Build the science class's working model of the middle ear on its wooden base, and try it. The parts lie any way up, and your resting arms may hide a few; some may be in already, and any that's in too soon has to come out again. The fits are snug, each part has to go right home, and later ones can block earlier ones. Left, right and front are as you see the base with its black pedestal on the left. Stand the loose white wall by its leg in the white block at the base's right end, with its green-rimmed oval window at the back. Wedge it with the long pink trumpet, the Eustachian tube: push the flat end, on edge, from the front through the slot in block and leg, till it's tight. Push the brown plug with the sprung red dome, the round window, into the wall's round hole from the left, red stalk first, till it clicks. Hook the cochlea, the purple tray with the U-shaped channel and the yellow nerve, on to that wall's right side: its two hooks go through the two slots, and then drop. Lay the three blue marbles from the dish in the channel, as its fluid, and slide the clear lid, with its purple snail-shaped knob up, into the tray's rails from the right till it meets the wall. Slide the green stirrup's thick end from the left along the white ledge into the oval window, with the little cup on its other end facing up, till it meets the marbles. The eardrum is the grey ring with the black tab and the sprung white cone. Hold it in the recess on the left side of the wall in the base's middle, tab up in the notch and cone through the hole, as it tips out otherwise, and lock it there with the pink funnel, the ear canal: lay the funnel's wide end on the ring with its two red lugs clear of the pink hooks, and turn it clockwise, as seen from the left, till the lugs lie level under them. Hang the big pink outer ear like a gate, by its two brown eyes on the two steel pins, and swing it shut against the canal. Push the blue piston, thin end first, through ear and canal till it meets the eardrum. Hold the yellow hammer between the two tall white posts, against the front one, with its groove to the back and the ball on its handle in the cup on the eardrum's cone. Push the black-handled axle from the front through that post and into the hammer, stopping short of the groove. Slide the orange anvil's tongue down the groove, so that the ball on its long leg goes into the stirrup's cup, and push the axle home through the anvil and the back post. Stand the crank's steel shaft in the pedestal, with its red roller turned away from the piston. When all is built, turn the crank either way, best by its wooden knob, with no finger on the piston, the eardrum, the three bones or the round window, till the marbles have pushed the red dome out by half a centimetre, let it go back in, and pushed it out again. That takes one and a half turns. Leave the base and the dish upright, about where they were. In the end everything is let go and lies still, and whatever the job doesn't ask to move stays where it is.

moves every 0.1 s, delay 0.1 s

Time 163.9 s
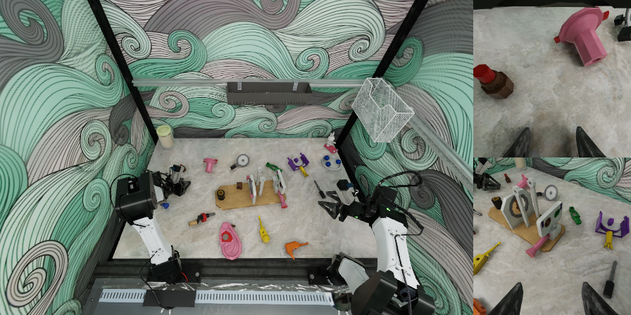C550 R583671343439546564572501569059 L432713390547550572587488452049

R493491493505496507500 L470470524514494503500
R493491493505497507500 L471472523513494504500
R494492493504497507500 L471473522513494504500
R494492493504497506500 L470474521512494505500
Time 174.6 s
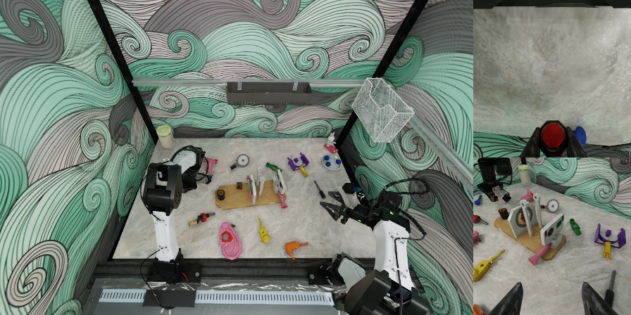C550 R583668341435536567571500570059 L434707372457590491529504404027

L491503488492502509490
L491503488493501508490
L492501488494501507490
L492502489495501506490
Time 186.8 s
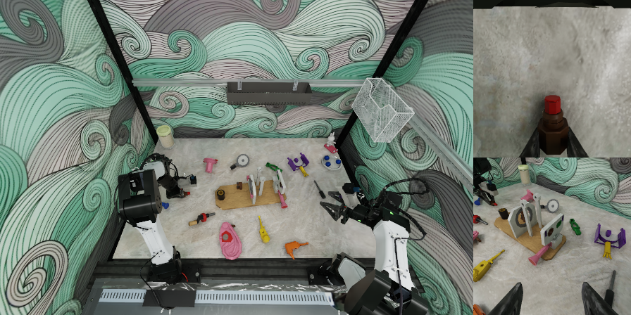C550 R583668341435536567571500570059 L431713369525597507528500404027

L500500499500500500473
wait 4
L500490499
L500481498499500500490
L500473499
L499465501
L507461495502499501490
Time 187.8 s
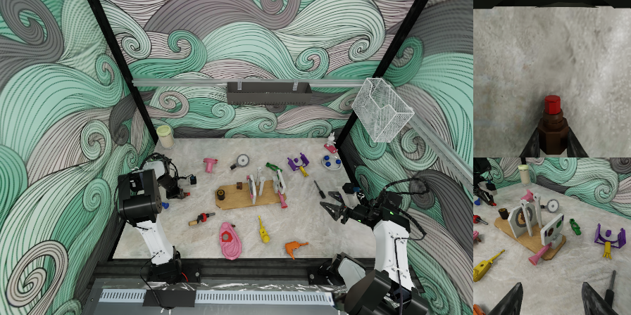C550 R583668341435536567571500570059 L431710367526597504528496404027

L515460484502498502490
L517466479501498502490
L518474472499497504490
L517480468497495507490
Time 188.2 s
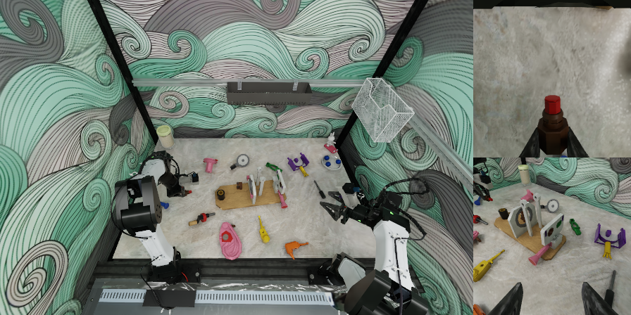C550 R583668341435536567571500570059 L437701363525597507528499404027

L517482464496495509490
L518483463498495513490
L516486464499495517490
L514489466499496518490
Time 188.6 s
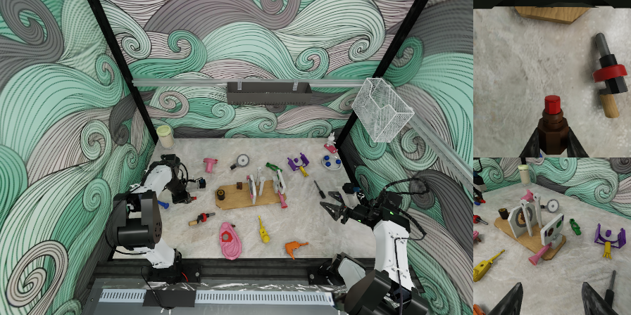C550 R583668341435536567571500570059 L444698352518598504529498404027

L512492472502497521490
L510495478505497523490
L512496487510499524490
L513495497515499524490
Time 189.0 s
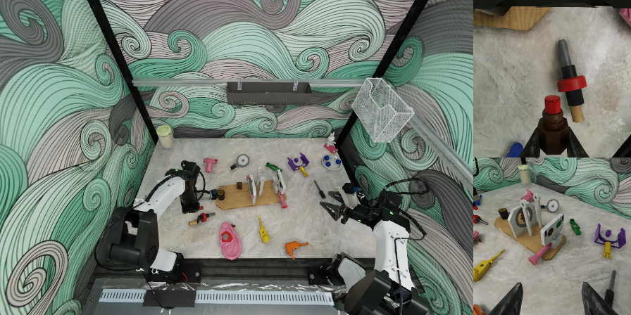C550 R583668341435536567571500570059 L454697341497600504523505403027

L516493509521500522490
L519491518526500519490
L524488525529501514490
L529487529531501511490
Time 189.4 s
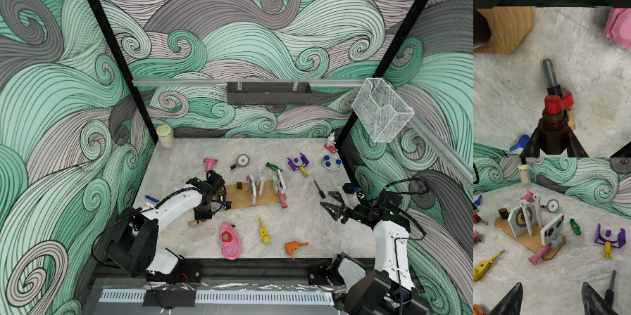C550 R583668341435536567571500570059 L463698340480596521512524404027

L533487529531501508490
L536488529530502505490
L527487526525500503490
L529485524525500500490
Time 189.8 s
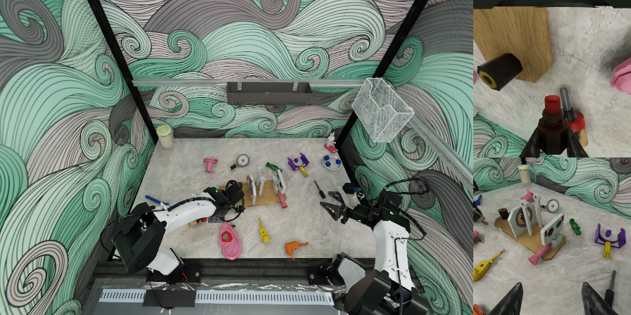C550 R583668341435536567571500570059 L475698343477587544501545411027

L534484523525501499490
L536484521524502498490
L540483519524502496490
L543481520525502493490
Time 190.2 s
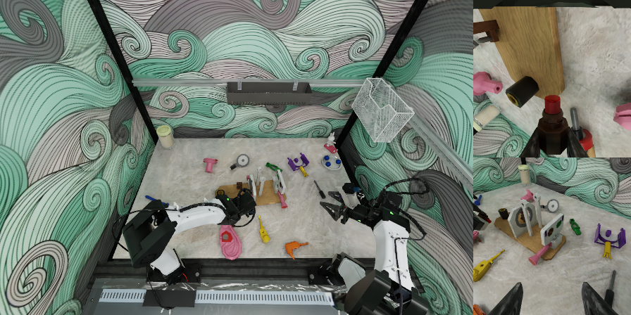C550 R583668341435536567571500570059 L485698345479579558496558419027

L544479519524502492490
L548479518524502490490
L550478517524502489490
L546477516522501489490
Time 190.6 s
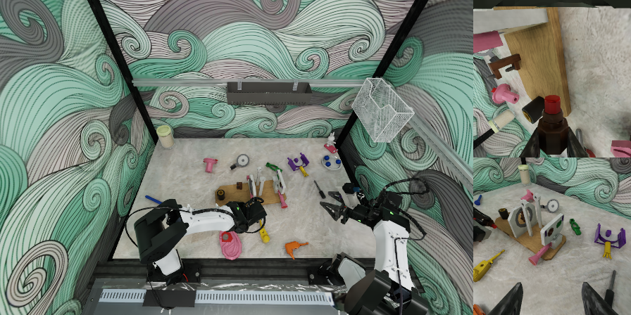C550 R583668341435536567571500570059 L497699345487570570493570429027

L547477515521501488490
L548477514520501487490
L549478513520502487490
L548478513519502487490
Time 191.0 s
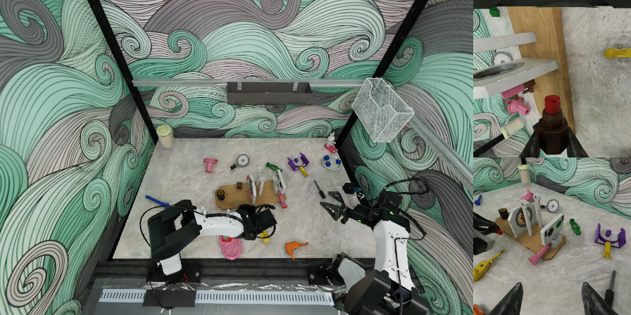C550 R583668341435536567571500570059 L508699346495563577493577437027

L545476515519501487490
L544474517519501487490
L544471520519502487490
L545469522520502487490
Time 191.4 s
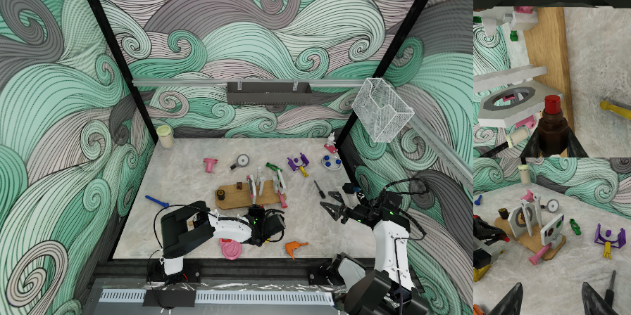C550 R583668341435536567571500570059 L521699347505554584497584446027

L544468528521502488490
L542468533521501489490
L533471534519500491490
L524472533516498492490
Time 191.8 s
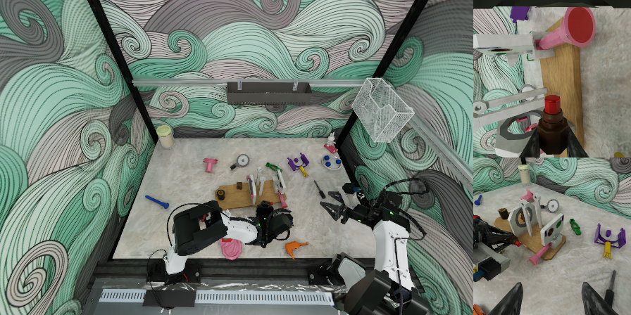C550 R583668341435536567571500570059 L532699352514543589497590457027

L513472533514497493490
L509472532513496493490
L508472531512496494490
L508473529511497494490
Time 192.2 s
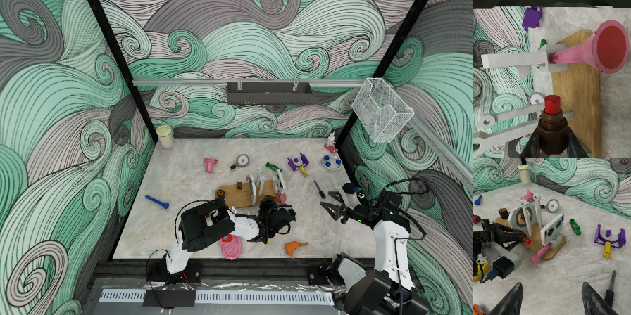C550 R583668341435536567571500570059 L534698358514537592498593463027

L507473529511497494490
L505474528510497494490
L506476523509497494490
L507477521508498494490
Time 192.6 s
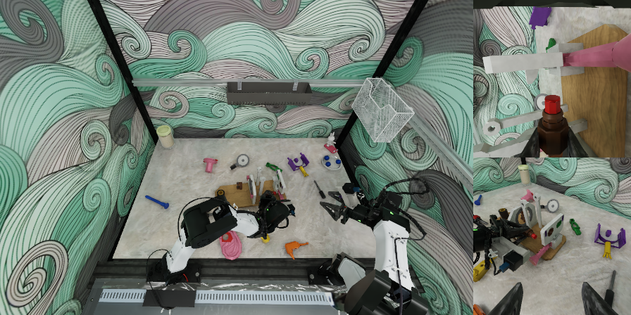C550 R583668341435536567571500570059 L534696364514532594498595468027

L509478520508498494490
L508479519507498494490
L509479516507497494490
L511479513506497494490
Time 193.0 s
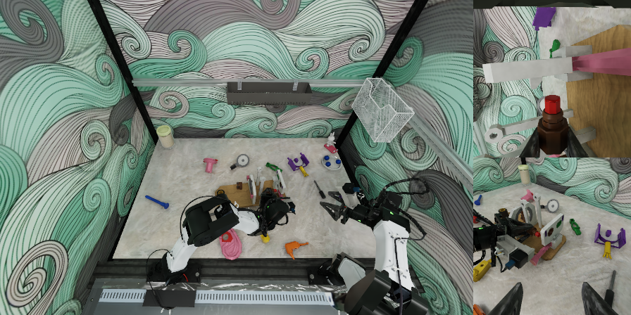C550 R583668341435536567571500570059 L535696366514531594497595469027

L513480511506497493490
L513481510505497493490
L511483509505497494490
L508483508505497495490
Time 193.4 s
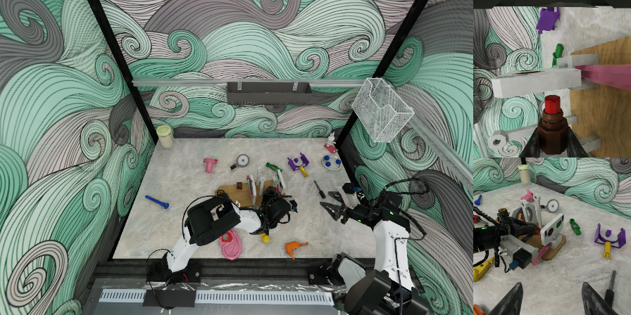C550 R583668341435536567571500570059 L538695368515529594498596470027

L506484508504497495490
L504484507504497495490
L504484508504497495490
L504484507504497495490
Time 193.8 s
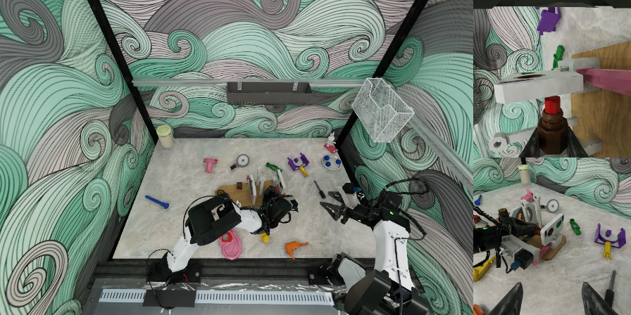C550 R583668341435536567571500570059 L538695368515529594498596470027

L504484507504497495490
L504486506504497496490
L501490504503497497490
L500495503503498498490
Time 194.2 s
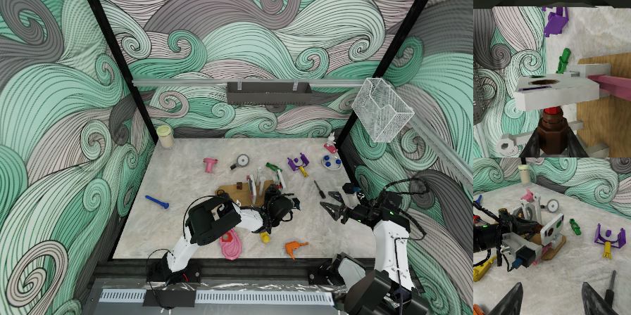C550 R583668341435536567571500570059 L540692369515527595502596473027

L499498501
hold
hold
hold
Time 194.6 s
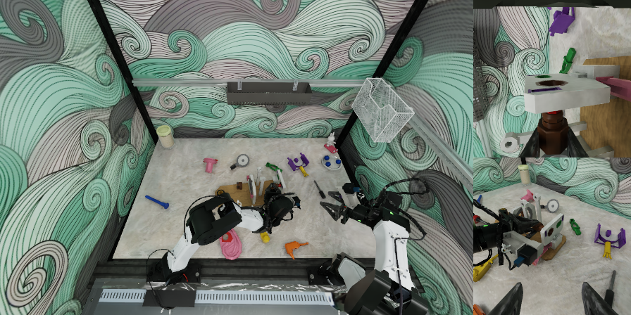C550 R583668341435536567571500570059 L540691369514525596504597475027

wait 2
L499502500
L499502500
hold
L499502499
L498502501
L497503502499499500490
L499503502
L501502502
L503502502
L504501502
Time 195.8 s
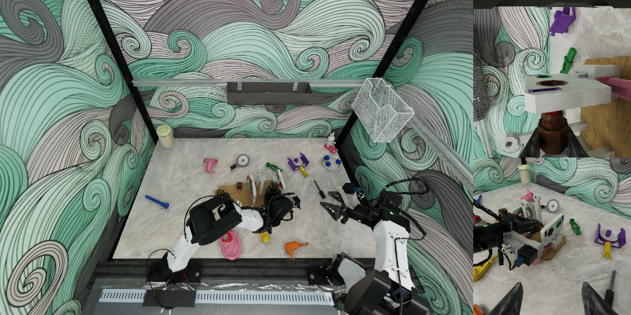C550 R583668341435536567571500570059 L540691369514525596503597475027

L505500502
L506498502
L506498502
L506498502
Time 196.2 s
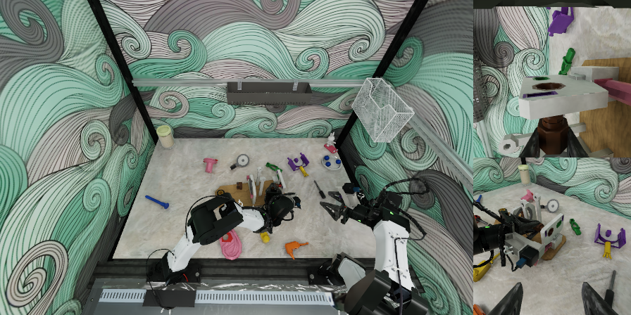C550 R583668341435536567571500570059 L541692370513525596503597475027

L506499501
L506499501
L506499502
L506498502
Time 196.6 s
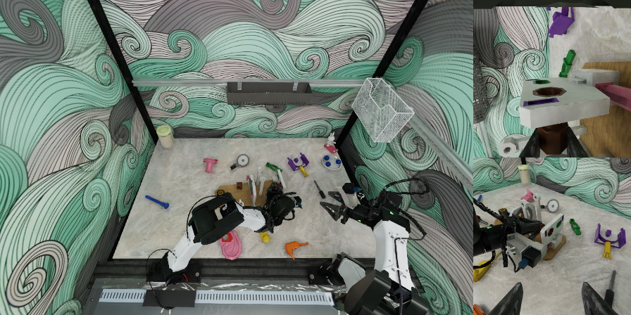C550 R583668341435536567571500570059 L542692370513525596503597475027

L506498501
L506499501
L506499500
L506499500
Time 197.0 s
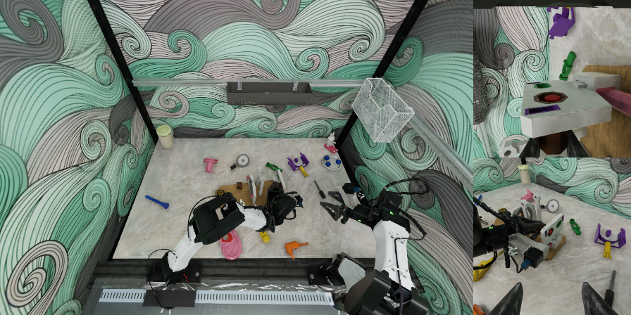C550 R583668341435536567571500570059 L543692371513525596503597475027

L506498500
L507498500
L508498500499501498490
L509498500499501497490
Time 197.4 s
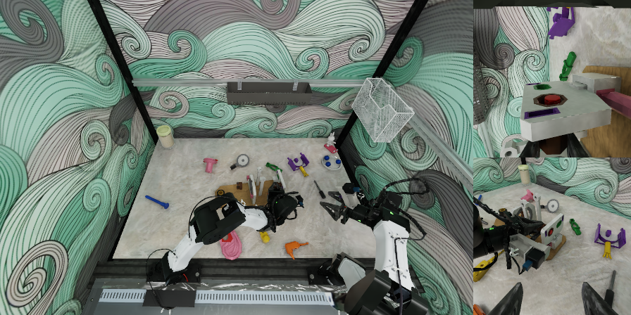C550 R583668341435536567571500570059 L543692371512525596502597475027

L510498500499502497490
L512498500499502497490
L513498500499503496490
L513498500499503496490
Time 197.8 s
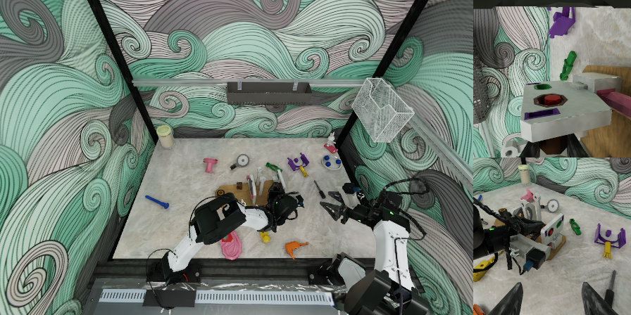C550 R583668341435536567571500570059 L543691371511524596502597475027

L513498500499503496490
L513498500499503496490
L513498501498504496490
L513498501498504496490
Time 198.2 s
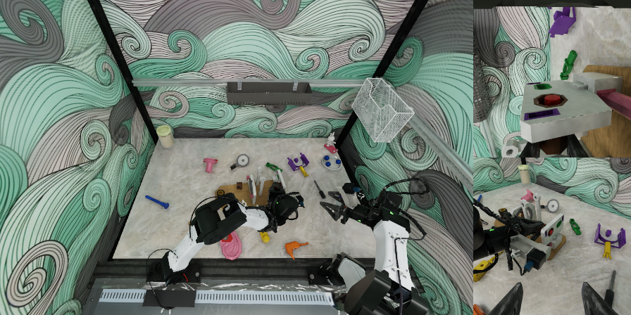C550 R583668341435536567571500570059 L543691371510524597502597476027

L513498501498504496490
L513498500499504496490
L513498500499504495490
L512498501499504495490
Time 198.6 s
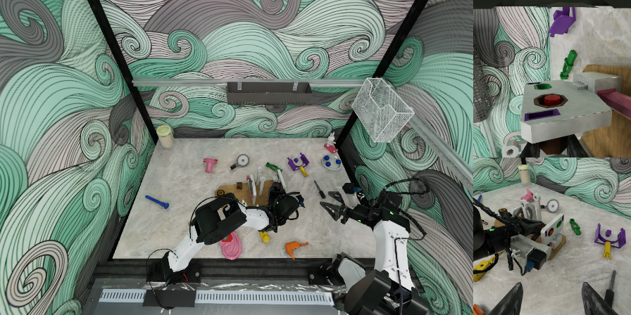C550 R583668341435536567571500570059 L543691371509524597502597476027

L512498501499504495490
L513498501499505495490
L513498501499505495490
L512498500499505496490
L512498500499505496490
L509498500499504496490
L506499501499503497490
L503499500499502497490
L501499500499501497490
L501499499499501498490
L498500499
L495500499499500499490
L496500499
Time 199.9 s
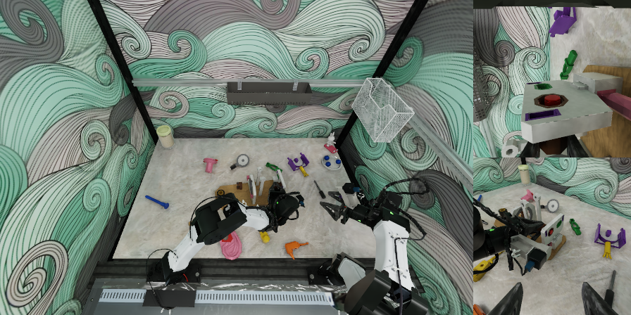C550 R583668341435536567571500570059 L543691371509524597503597476027

L493500499499499500490
L490500499499498500490
L490500498
L490500499
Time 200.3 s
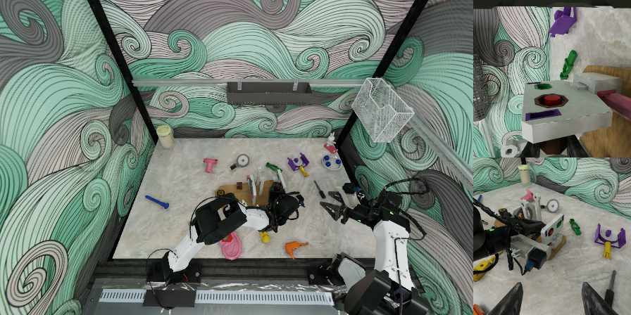C550 R583668341435536567571500570059 L543691371509524597504597475027

L490500499
L490500499
L490500499
L490500499
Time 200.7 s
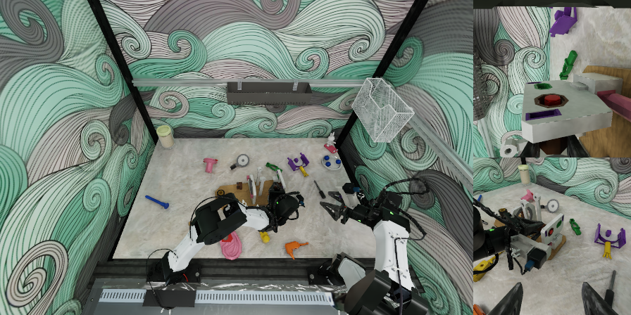C550 R583668341435536567571500570059 L543692371509524597505597475027

L491499499499499503490
L493499500499499503490
L494499500499498503490
L495499501
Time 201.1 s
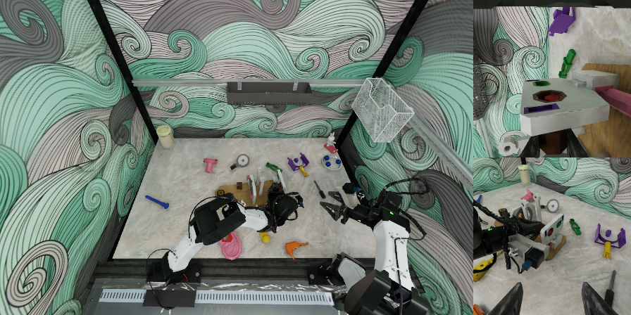C550 R583668341435536567571500570059 L542692370510525596504597474027

L496499501
L497500501
L498500501
hold
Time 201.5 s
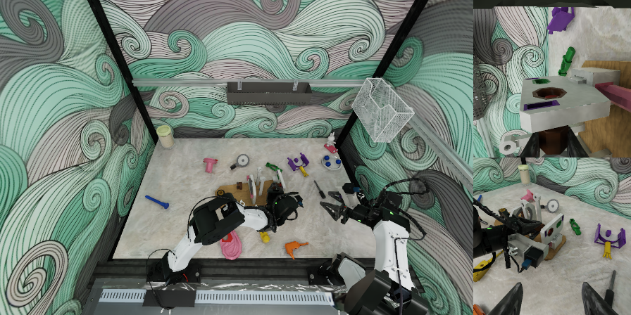C550 R583668341435536567571500570059 L541692370509526596503596474027

hold
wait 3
L497498500501501498490
L493496500502503496490
L489498499501504497490
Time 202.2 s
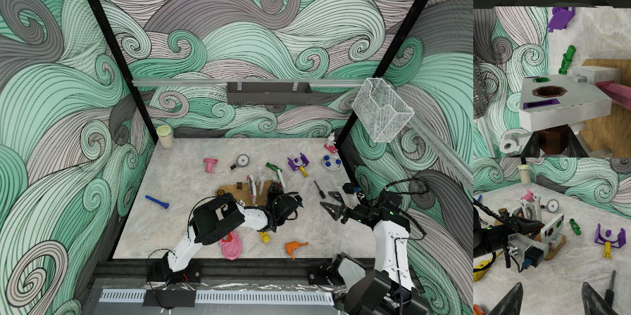C550 R583668341435536567571500570059 L540692370508525596504597474027

L489498498501505498490
L497492498501506496490
L506485497503506493490
L510481498503505492490
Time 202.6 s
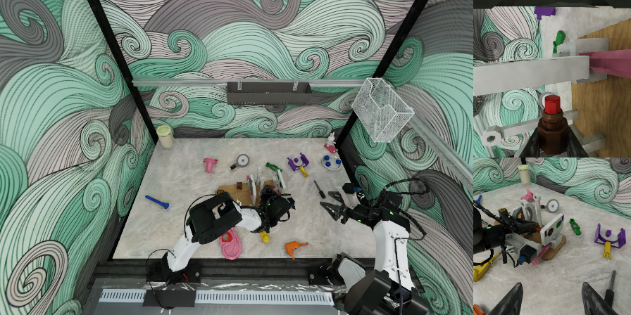C550 R583668341435536567571500570059 L534696370508529596498596471027

L513482498503505492490
L515484498503504493490
L517485498503504493490
L519484498503504493490
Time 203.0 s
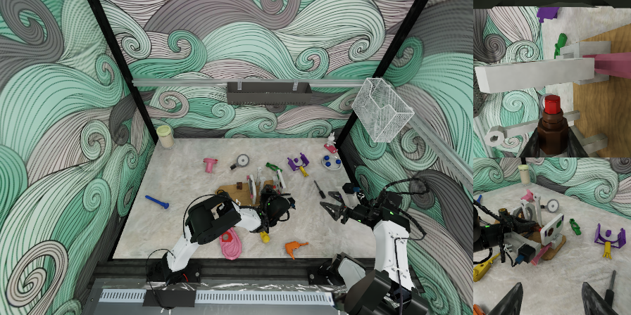C550 R583668341435536567571500570059 L535695370509528595499596472027

L519485498503504493490
L517486498503504494490
L515490498502504495490
L514490497502504495490
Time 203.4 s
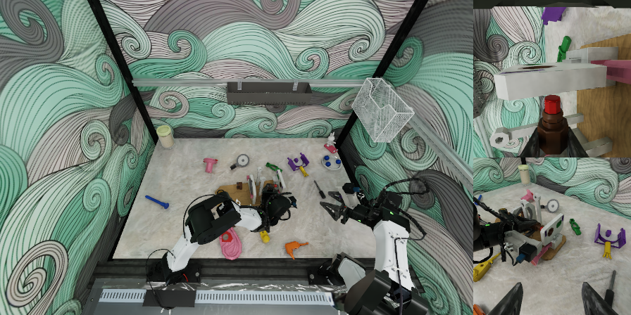C550 R583668341435536567571500570059 L536694370510528596501596472027

L514491497502504495490
L515490497502504495490
L512491498502503495490
L510493498502502496490
L506496498502502497490
L503499499
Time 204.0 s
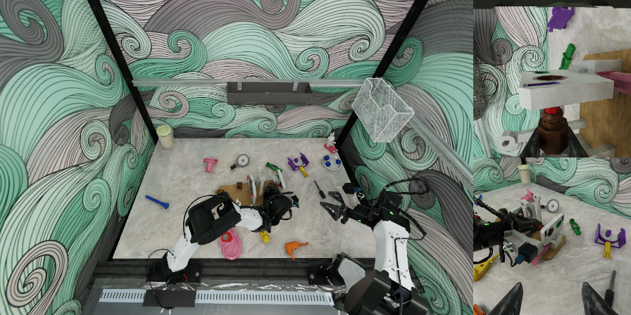C550 R583668341435536567571500570059 L539691370513525596504596474027

hold
L499503500
L498505500
L498505500
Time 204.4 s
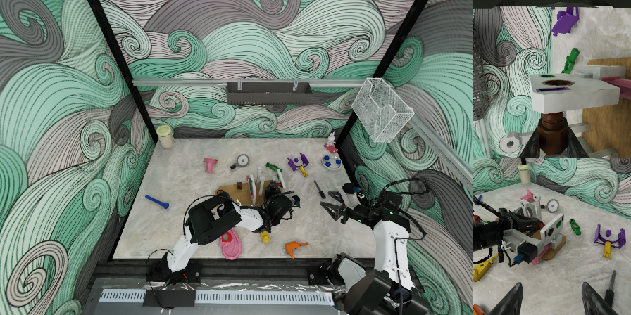C550 R583668341435536567571500570059 L540690370514524596505597475027

L498505499
L498505499
L498505500
L498505499
L498505500
L499505500
L501504500
L502502500
L503500501
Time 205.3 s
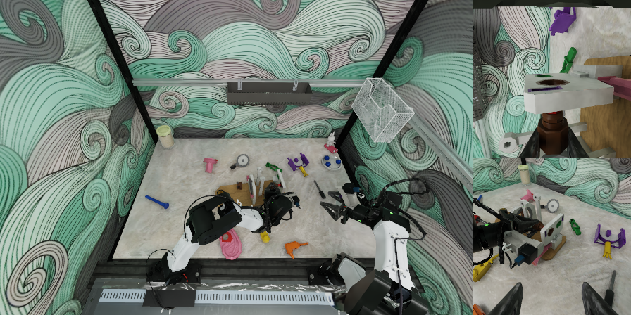C550 R583668341435536567571500570059 L539691370514525596504597475027

L505498501500499500490
L506497501
L507496501
L507494501
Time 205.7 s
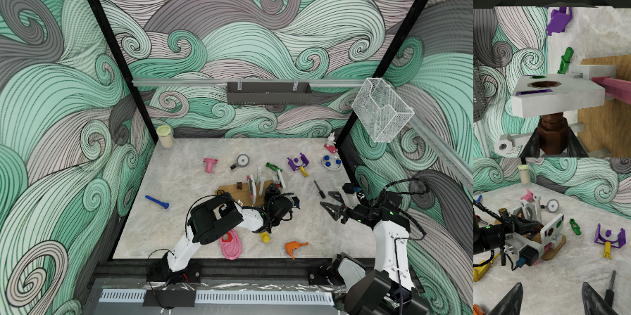C550 R583668341435536567571500570059 L540693370514525596503597474027

L507493502
L508493502
L509493501
L509493501
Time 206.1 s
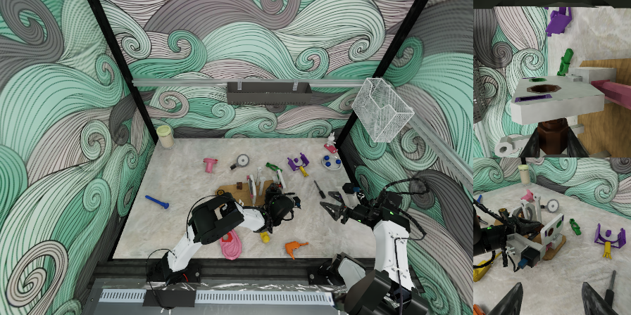C550 R583668341435536567571500570059 L541693370513525596503597474027

L509493501
L508493501
L508493501
L509493501
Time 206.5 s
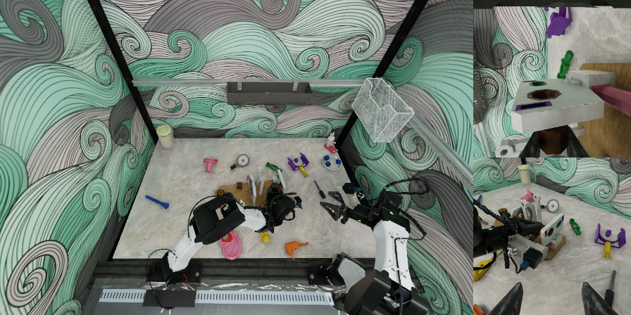C550 R583668341435536567571500570059 L542693371513525596502597474027

L509493501
L509493501
L509493500
L509493500
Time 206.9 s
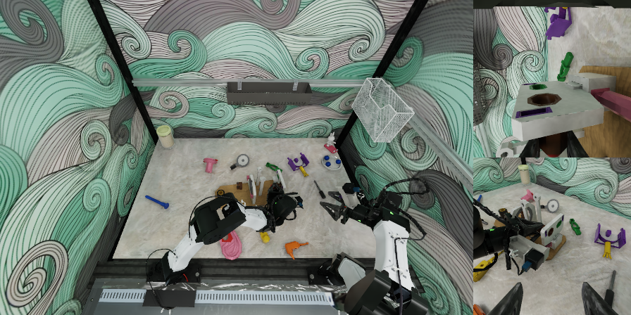C550 R583668341435536567571500570059 L543693371513525596502597474027

L511492500500501497490
L512492500500502496490
L513492500500502496490
L514492500500502495490
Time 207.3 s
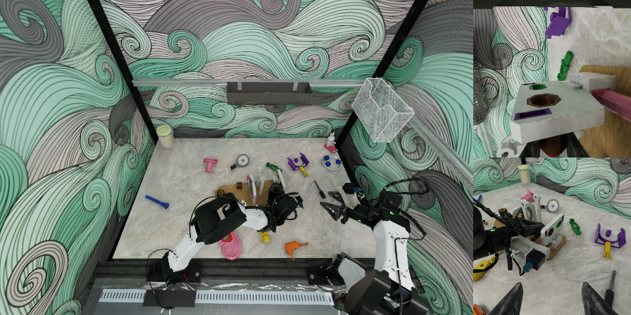C550 R583668341435536567571500570059 L543693371511525596501597474027

L514492500500502495490
L513491499500503495490
L514491499500503495490
L514491499500503495490
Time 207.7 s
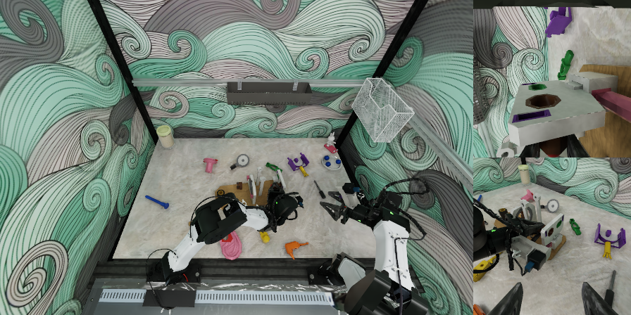C550 R583668341435536567571500570059 L543693371510525596501597475027

L514491499500503495490
L513491499500503494490
L513492498500504494490
L513492498500504494490
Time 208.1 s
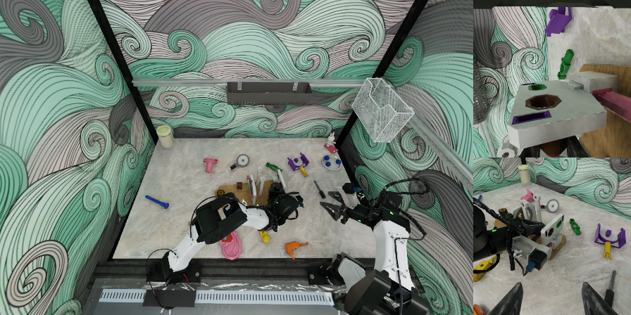C550 R583668341435536567571500570059 L543693371509526596500597474027

L513492498500504494490
L513492498500504495490
L513492498500504495490
L513492498500504495490
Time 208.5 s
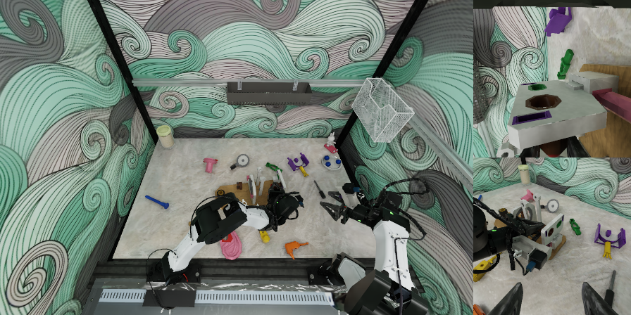C550 R583668341435536567571500570059 L543693371509526596501597474027

L513492498500504494490
L513492498501504494490
L513492498501504494490
L509493500501504495490
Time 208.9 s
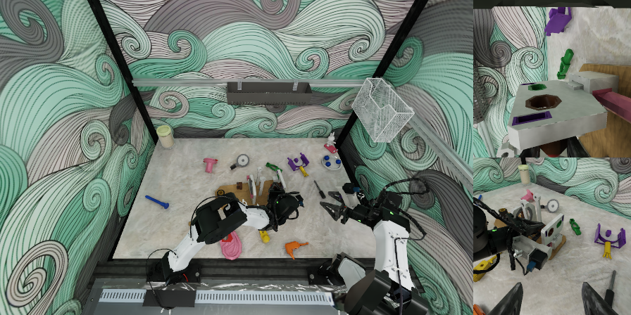C550 R583668341435536567571500570059 L543693371509526596501597474027

L506494501501503495490
L503496501501503495490
L500498502501502496490
L500497501501502496490
L498499502501502496490
L495500502501501496490
L495500502501501497490
L492501503
